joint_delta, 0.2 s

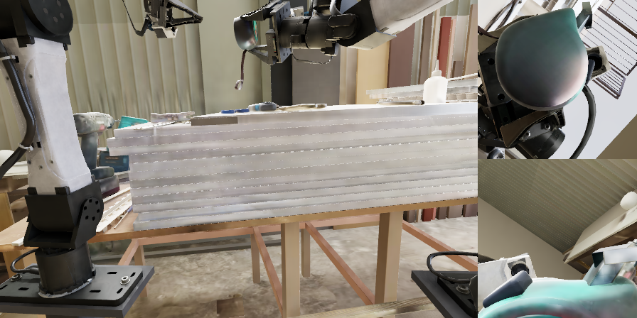R joints 42 83 67 27 -19 61, 310 46 414, 46 87 18, 55 -13 -83, 64. L joints -3 87 123 -78 63 -85, 275 145 473, 30 -90 -31, 61 -7 79, 92. Camera -305 11 253, 97 12 -20, 11 -99 -5

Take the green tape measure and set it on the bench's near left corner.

R500496504497500499459 L500497496505500500500
